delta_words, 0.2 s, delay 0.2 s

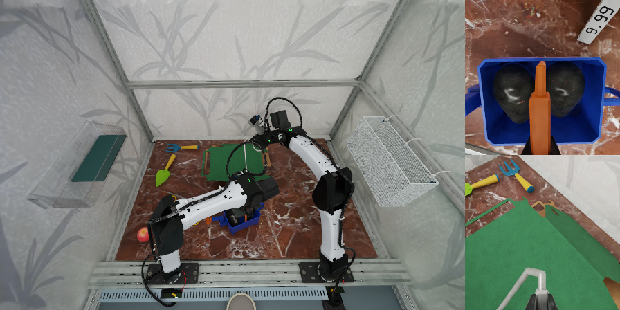R 89 655 646, -66 61 44, 59 6 80, 9. L 36 727 339, -9 95 29, 93 -2 38, 12. Camera 882, 0 76 65, 100 1 0

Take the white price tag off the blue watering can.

R left 7 up 23 away 12 tipaway 5 cw 2 tipleft 1 close 9 L right 0 tipaway 0 close 12
